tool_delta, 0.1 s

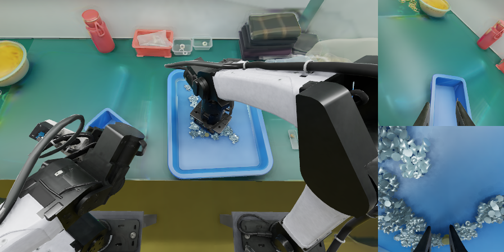R 59 542 235, 1 100 -1, 80 -1 -59, 21. L -249 428 166, -57 48 66, 58 -33 74, 31. Camera 557, 0 91 41, 100 0 0

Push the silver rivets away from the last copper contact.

R506507499501499500499 L500500500500500500501
